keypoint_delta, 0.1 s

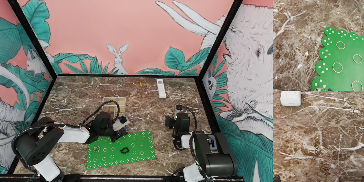R 257 827 464, 11 55 83, 99 -8 -8, 91. L -50 828 366, 79 57 22, 36 -14 -92, 18. Camera 884, 1 78 63, 100 -2 0

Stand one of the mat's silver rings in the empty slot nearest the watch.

R500500500 L495477524480523508473529493
